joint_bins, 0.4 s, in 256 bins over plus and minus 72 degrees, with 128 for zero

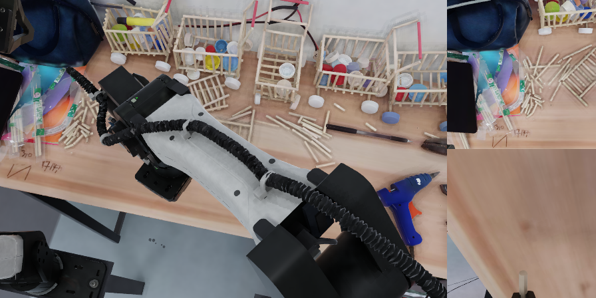R joints 55 103 76 -63 0 -15, 190 37 73, 1 0 -100, 93 -35 1, 3. L joints 13 77 97 -84 5 12, 274 279 293, 44 1 -90, 0 -100 -1, 94. Camera 20 -75 683, 36 7 -93, 20 -98 0

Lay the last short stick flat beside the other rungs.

116 112 107 132 128 186 0 128 128 128 128 128 128 255
